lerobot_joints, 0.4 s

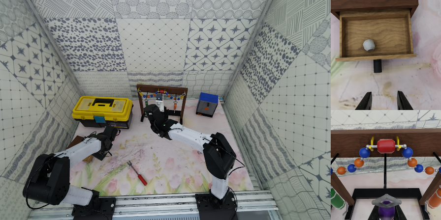R joints 44 106 82 -2 49 21, 451 -32 254, 95 -11 -30, -11 -99 -1, 16. L joints -14 85 45 -43 -32 -80, 265 329 64, 21 47 -86, 92 -39 1, 32. Camera -97 -28 876, 64 -4 -77, -4 -100 2
{"right_j1.pos": 44.4, "right_j2.pos": 106.3, "right_j3.pos": 82.1, "right_j4.pos": -1.5, "right_j5.pos": 48.7, "right_j6.pos": 20.7, "right_grip.pos": 19, "left_j1.pos": -13.8, "left_j2.pos": 85.2, "left_j3.pos": 45.4, "left_j4.pos": -43.5, "left_j5.pos": -32.5, "left_j6.pos": -79.6, "left_grip.pos": 37}

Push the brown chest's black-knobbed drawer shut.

{"right_j1.pos": 44.4, "right_j2.pos": 107.3, "right_j3.pos": 82.6, "right_j4.pos": -2.4, "right_j5.pos": 48.8, "right_j6.pos": 21.0, "right_grip.pos": 0, "left_j1.pos": -12.5, "left_j2.pos": 86.3, "left_j3.pos": 44.5, "left_j4.pos": -42.7, "left_j5.pos": -36.2, "left_j6.pos": -82.4, "left_grip.pos": 38}
